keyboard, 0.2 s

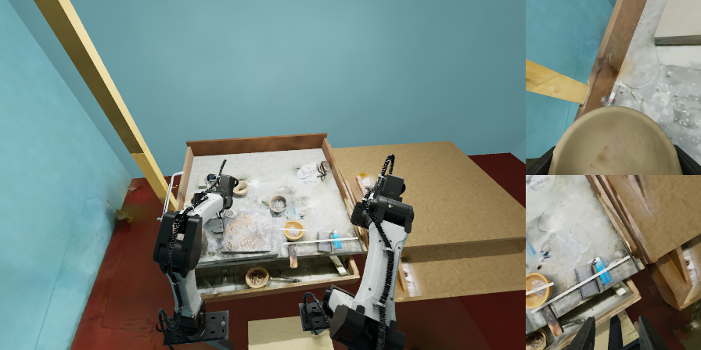R 325 612 364, 21 87 45, 91 0 -42, 36. L -278 757 550, -70 56 44, 71 56 42, 84. Camera 878, -1 73 68, 100 1 0

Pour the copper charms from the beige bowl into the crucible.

L> a15 f15 w19 i10 q3 l6 x16
